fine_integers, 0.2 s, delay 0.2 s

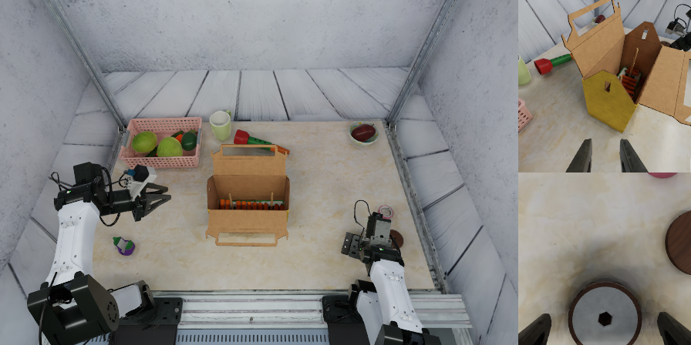R 181 -354 27, 43 -16 -89, -34 -94 0, 91. L 259 232 247, 41 -80 -43, -88 -47 3, 25. Camera -140 -36 950, 55 1 -83, 0 -100 -2
18083,-35383,2672,29286,-5062,7135,9073,25911,23228,24720,19455,-11415,12101,2547

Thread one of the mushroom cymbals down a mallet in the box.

17997,-35307,1031,29264,-5053,7170,9235,25895,23212,24728,19468,-11418,12084,2564
